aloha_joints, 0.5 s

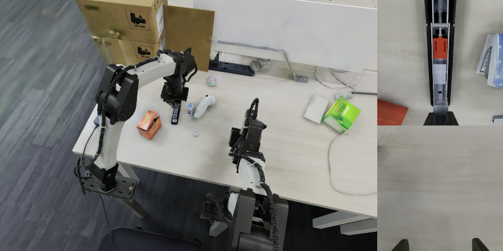R joints 0 60 17 2 -1 -1, 291 -229 76, 76 2 -66, 2 -100 0, 57. L joints -24 123 101 -71 1 -29, 362 62 70, -6 1 -100, 7 -100 -1, 11. Camera -165 -112 855, 49 11 -86, 21 -98 0
[-0.424, 2.148, 1.756, -1.238, 0.020, -0.499, 0.12, -0.002, 1.041, 0.300, 0.029, -0.021, -0.024, 0.61]

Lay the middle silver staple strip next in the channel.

[-0.428, 2.137, 1.713, -1.195, 0.024, -0.500, 0.07, -0.002, 1.041, 0.300, 0.029, -0.021, -0.024, 0.61]
